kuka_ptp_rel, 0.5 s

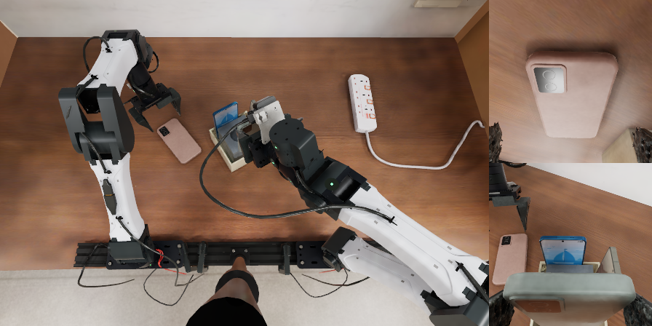R joints 44 58 45 -16 12 7, 271 -32 244, 75 44 -49, 51 -86 0, 74. L joints 1 136 115 -88 12 -35, 386 229 69, -30 -21 -93, 62 -79 -2, 90. Camera -17 -2 806, 34 -1 -94, 0 -100 1

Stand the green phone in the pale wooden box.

R: PTP_REL {A1 0.01, A2 0.12, A3 -0.49, A4 0.31, A5 0.01, A6 -0.03}
R: GRIP(32.4)
L: PTP_REL {A1 -0.04, A2 -0.01, A3 -0.02, A4 0.00, A5 0.21, A6 -0.21}
L: GRIP(90.6)
